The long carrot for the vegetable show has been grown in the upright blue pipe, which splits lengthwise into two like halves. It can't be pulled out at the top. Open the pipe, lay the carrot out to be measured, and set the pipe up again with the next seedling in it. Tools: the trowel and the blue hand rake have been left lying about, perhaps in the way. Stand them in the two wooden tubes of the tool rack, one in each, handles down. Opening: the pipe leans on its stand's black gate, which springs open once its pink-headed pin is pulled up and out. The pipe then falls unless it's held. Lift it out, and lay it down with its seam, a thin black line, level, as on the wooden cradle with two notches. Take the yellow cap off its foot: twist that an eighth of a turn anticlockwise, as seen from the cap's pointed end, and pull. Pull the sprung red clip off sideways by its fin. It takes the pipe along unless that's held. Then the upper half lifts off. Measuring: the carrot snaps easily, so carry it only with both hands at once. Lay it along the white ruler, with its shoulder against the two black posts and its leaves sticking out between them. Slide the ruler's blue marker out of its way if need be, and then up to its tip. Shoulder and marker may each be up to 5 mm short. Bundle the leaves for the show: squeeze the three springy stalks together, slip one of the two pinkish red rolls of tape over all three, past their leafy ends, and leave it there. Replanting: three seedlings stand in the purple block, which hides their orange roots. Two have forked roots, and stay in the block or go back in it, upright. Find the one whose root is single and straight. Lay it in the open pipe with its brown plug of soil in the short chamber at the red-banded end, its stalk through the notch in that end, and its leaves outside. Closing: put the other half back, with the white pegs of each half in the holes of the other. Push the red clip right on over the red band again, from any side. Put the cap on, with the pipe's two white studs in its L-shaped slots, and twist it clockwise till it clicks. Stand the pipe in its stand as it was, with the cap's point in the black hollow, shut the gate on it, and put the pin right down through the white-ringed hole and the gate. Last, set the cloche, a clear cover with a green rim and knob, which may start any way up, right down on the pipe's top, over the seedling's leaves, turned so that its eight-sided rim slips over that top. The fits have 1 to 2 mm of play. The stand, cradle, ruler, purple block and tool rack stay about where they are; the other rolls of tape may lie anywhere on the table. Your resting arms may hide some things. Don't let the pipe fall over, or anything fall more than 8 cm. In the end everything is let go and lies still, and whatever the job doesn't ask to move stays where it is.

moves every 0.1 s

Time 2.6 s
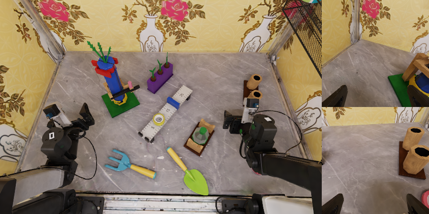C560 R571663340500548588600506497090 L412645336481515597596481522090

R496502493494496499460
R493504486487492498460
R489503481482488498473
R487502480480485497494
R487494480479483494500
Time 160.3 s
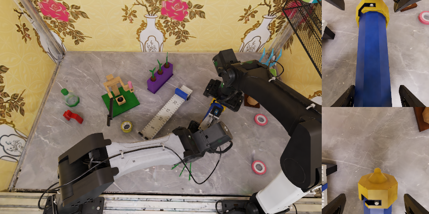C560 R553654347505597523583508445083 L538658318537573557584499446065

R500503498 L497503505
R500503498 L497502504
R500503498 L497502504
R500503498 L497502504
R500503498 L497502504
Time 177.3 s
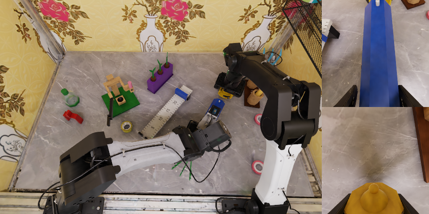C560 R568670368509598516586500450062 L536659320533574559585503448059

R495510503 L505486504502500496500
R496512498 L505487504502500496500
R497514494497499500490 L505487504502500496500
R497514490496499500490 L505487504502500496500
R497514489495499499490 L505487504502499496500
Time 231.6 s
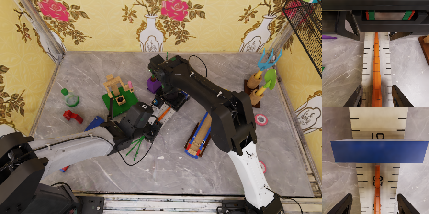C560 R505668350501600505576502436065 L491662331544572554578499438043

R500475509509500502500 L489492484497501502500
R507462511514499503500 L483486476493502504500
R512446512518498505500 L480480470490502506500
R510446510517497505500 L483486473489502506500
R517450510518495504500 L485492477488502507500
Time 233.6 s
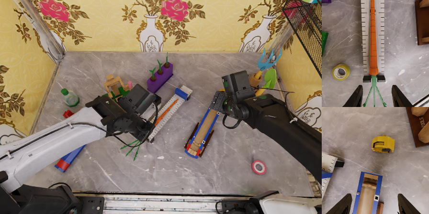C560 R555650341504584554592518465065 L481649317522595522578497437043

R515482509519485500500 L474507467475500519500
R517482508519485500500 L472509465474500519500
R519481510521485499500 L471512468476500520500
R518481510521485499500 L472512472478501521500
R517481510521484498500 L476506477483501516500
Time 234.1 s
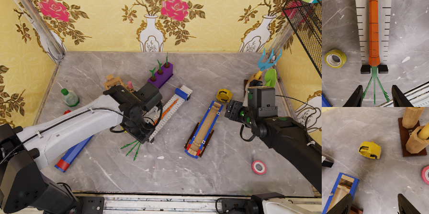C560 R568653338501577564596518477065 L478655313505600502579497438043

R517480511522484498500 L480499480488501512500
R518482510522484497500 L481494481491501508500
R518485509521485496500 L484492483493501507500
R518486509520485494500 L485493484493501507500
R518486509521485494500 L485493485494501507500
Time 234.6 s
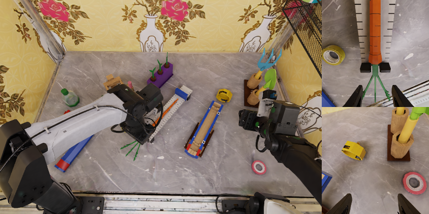C560 R581658335500569573598515486065 L476656312501600498579498439043

R519487509520485493500 L485493485494501506500
R519489508520485493500 L486493485494501506500
R519492508519485493500 L486493485494501506500
R520495507518485493500 L486493485494501506500
R518495507517486493500 L486493485494501506500
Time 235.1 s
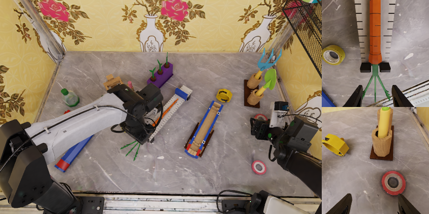C560 R594665331499562579599510493065 L476656312501600498579498439043

R515492509516487493500 L486493485494501506500
R511490509514487493500 L487493486494501506500
R504485511513489494500 L488494488495501505500
R503486510512490495500 L490495490496501504500
R503488509511491496500 L492497490496501503500
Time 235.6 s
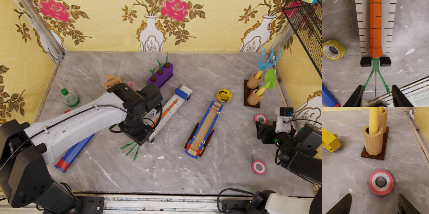C560 R600668330498557582600506499065 L475655310499600495579498439043

R504491507509492496500 L492497491497501503500
R503491506508493497500 L493497492497501503500
R502489507508493497500 L493497492497501503500
R502490507508493497500 L493497492497501503500
R502491507508493497500 L493497492497501503500
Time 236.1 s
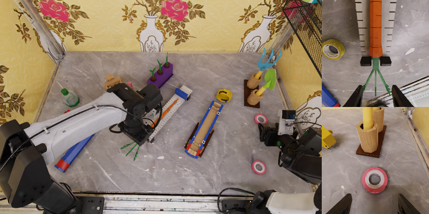C560 R603670329497556583600504500065 L474655310498600495579498439043

R502491507508493497500 L493497492497501503500
R500489507508493498500 L494497493497501502500
R498487508507494498500 L496497495
R496486509507494498500 L498498497
R496486509507494498500 L499498499
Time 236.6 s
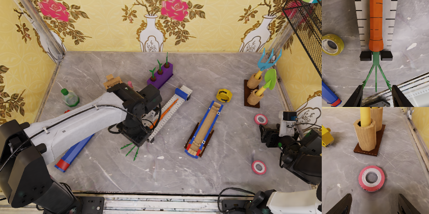C560 R604671328497555584600503501065 L473655308496600492579499438043

R497486508507495499500 L499498499
R497487508506495499500 L500498500
R496487508506495499500
R496488508506495499500 L500498500
R496488508506495499500
R496488507506495499500
R496488507506495499500
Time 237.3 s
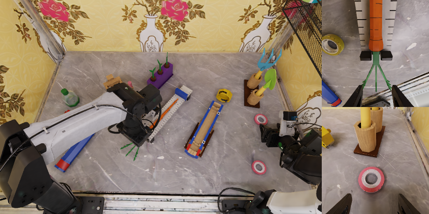C560 R604671328497554584600503502065 L473654308496600492578499438043

R496488507505495499500
R496488507506495499500
R496488507506495499500
R497488507505495500500
R496488507505495500500
R496488508505495500500
R496488508505495500500
R496488508505495500500
R496488507505495500500
R496488508505495500500
R498488507505496499500
R499489507505496499500
R499489507505497499500
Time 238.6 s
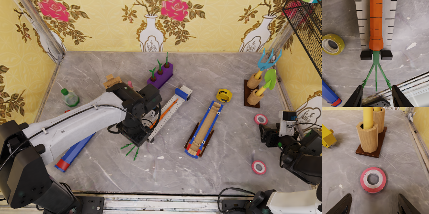C560 R604671329496554584600503503065 L473654308496600492578499438043

R499489507505496499500
R499489507505497499500
R499489507505497499500
R499489507504497498500
R500490507504497499500
R500489507504497499500
R501488506504497499500
R500488507505497499500
R500487507505497499500
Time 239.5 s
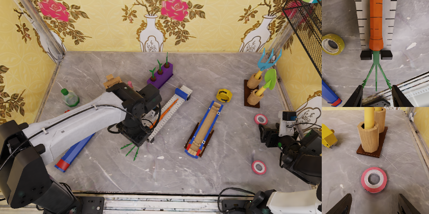C560 R603671328495553584600504504066 L473654308496600492578499438043

R500487507505497498500
R500487507505497498500
R500487507505497498500
R500487507505497498500
R500487507505497498500
R500488507504497498500
R501489506504498498500
R501492505503499499500
R501496502
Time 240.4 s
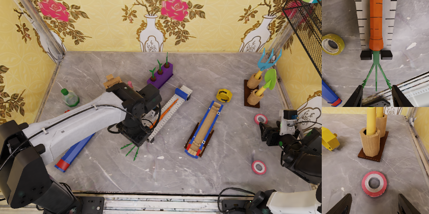C560 R603669330494551586600503506066 L473654308496600492578499438043

R501496502
R501496502
R501496502
R501496502
R501496502
R501496502
R501496502
R501496502
R501496502
R501497502
R501497502
R501497502
R501497502
R501497502
R506498510503502496500 L499508499498500503500
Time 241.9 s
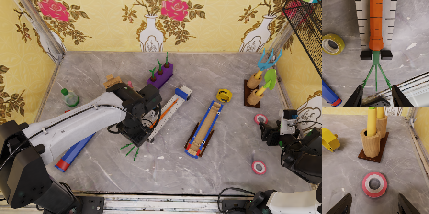C560 R603668330493551586600502506066 L473654308496600492578499438043

R510499518505504493500 L499516499495500505500
R509506520504504494500 L499522499493500506500
R504513519502503498500 L499527500492500507500
R503509512501503499500 L500520500494500506500
R502508511 L501516502496500504500
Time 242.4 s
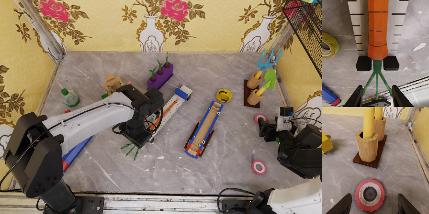C560 R605670335496548588600497505066 L472660308490599486579499438043

R502507509500502500500 L502514502496500503500
R501510508 L502514502496500503500
R499511505498501502500 L501512501497500503500
R496511504498501503500 L501509501498500502500
R495513503497500504500 L501506501
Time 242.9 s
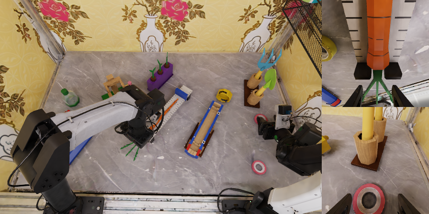C560 R604672338496547588600498506066 L472662308488598484579500438043

R494513503497500504500 L501506501
R494514502497500504500 L501506501
R494511501497500503500 L501506501
R496509500498500503500 L501506501
R498507501 L501505501
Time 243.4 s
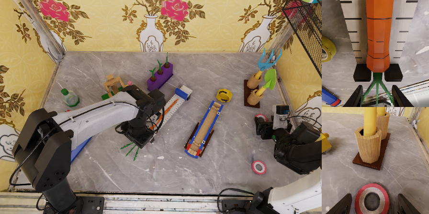C560 R603674338494549587600500507066 L473663308488598484579500438043

R498507500 L501504501
R497507500498501502500
R497507500
R497507500498501502500
R497507499
R498507499
R498507499
R498507499
R498507499
R498507499
R498507499
R498507499
R498507499
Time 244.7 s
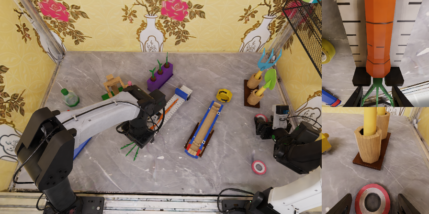C560 R603675339494549587600501507066 L473664309487598483579500438043

R499505499
R500503500
hold
hold
R499504499499500501500
R499507499
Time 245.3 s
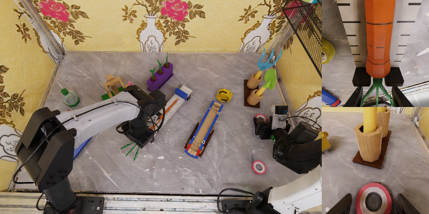C560 R603676339493550587600502506066 L473664309487598483579500438043

R498508499498500501500 L501500501
R499506499
hold
hold
hold
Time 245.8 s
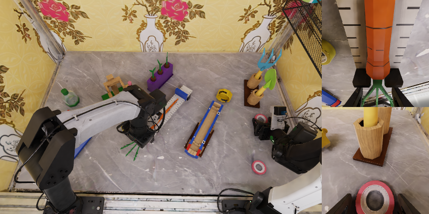C560 R602677338493551586600503507066 L473664309487598483579500438043

R500501500500500500460 L499500499500500500466
R500500500500500500460 L499500499500500500466
R500500500500500500460 L499500499500500500481
R500500500500500500460
R500500500500500500460
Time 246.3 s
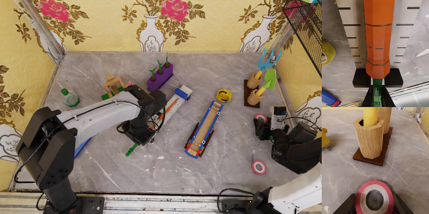C560 R602677338493551586600503507053 L473664309487598483579500438010

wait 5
R501494496499502499490
R501487492498503497490
R486478488496499494490
R469471484493494492490
R452471482490489490490
R445477479486486489490
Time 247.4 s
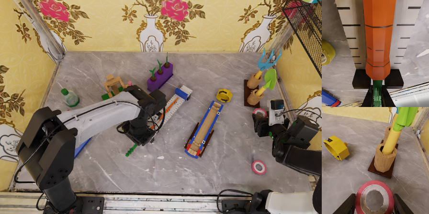C560 R592663338492550586599492514053 L473664309487598483579500438010

R444483475484485488490
R446484475483485487490
R459486478486488487490
R470490480488490488490
R478496480490493488490
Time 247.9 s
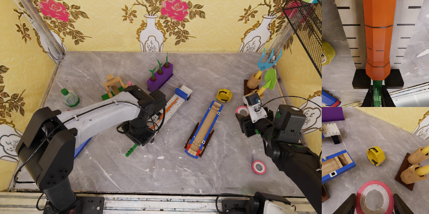C560 R572652334483559579592481534053 L473664309487598483579500438010

R479495482491492489490
R478490484495491489490
R480486486498491489490
R480486486499491489490
R481487486499491489490
